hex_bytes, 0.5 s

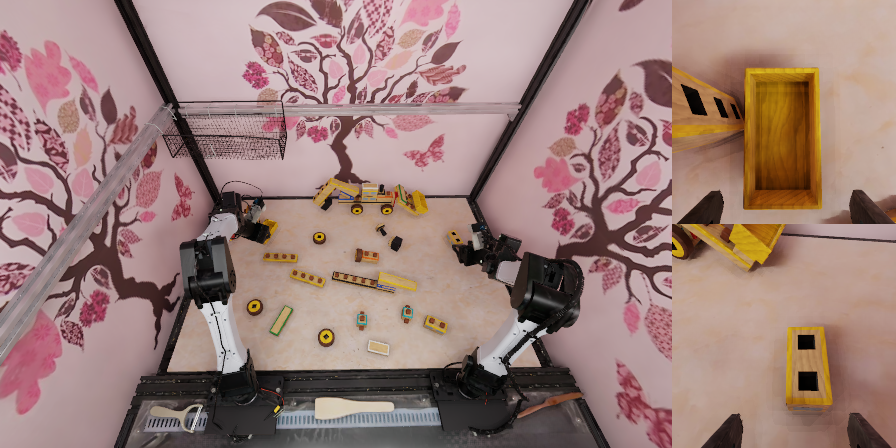R 467 823 571, -22 53 82, 97 2 25, 59. L -294 820 628, 19 87 46, 93 -1 -38, 72. Camera 887, 0 77 63, 100 0 0

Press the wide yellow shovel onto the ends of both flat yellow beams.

7EC81E83F7E880A8115A88008008008008008003AC
